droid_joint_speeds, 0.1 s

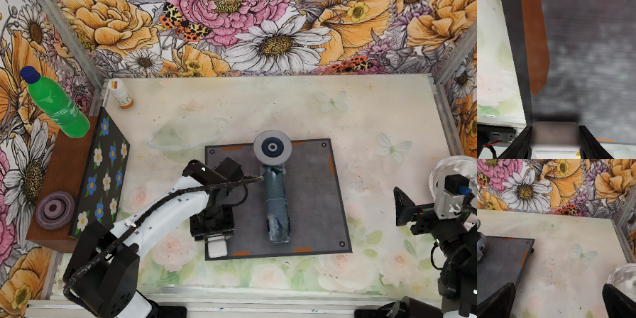R joints -20 33 31 -20 -28 -10, 265 -319 224, 93 15 -34, 16 -99 -1, 93. L joints -35 98 69 -71 9 -45, 195 134 74, -24 -3 -97, 17 -98 -1, 45. Camera -2 34 910, 44 5 -89, 2 -100 -5

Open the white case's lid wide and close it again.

[0.00, 0.00, 0.00, 0.00, 0.00, 0.00, 0.00, -0.38, -0.49, -0.43, 0.45, -0.59, -0.39, 1.00]
